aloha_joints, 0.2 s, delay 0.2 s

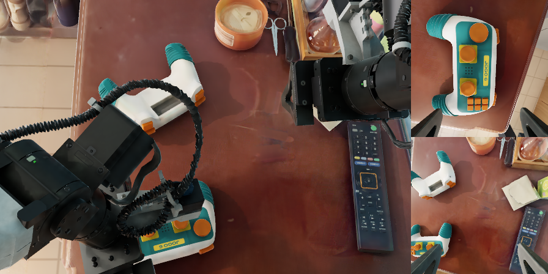R joints 2 76 73 -62 -11 -3, 302 -191 202, 40 20 -89, 15 -98 -15, 89. L joints -41 74 47 -51 12 32, 162 42 84, 2 -31 -95, -96 -26 6, 89. Camera 3 0 703, 44 -8 -89, -4 -100 7
[-0.717, 1.287, 0.827, -0.885, 0.216, 0.557, 0.95, 0.027, 1.324, 1.268, -1.087, -0.189, -0.047, 0.95]

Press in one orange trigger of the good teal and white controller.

[-0.710, 1.267, 0.845, -0.803, 0.233, 0.572, 0.96, 0.027, 1.324, 1.268, -1.087, -0.189, -0.047, 0.95]
